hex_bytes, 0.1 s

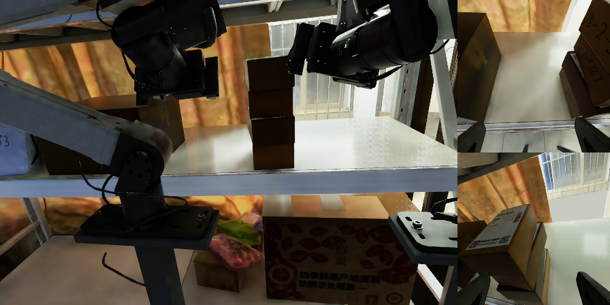R 147 31 469, -20 18 96, 95 27 14, 92. L -80 66 486, 13 54 83, 99 -4 -12, 92. Camera 236, -3 35 94, 100 9 0

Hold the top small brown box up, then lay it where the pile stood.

82676C7F67D98537BE0007FC8087FB800800800000
